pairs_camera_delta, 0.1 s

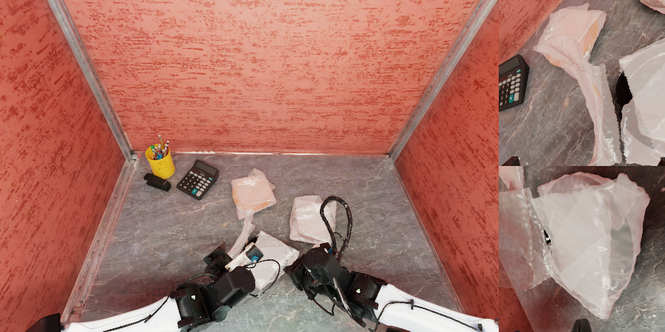R 109 298 764, -53 10 84, 52 82 22, 0. L -42 252 744, 17 -29 94, 70 71 9, 86. Camera 870, 2 -65 -76

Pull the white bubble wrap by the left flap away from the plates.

R: position x=+0 y=+0 z=+0 | L: position x=+9 y=-8 z=+34 rotation rx=-0.2 ry=-0.7 rz=-0.2 grip=+1
